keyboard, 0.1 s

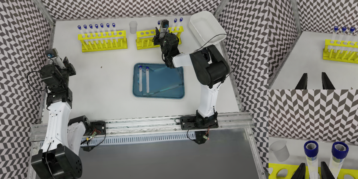R 144 707 592, -22 14 96, 97 0 23, 26. L -345 638 350, -23 34 91, 97 0 24, 25. Camera 836, 0 95 30, 100 0 0

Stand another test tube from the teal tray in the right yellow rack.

R> d1 r6 s10 x1
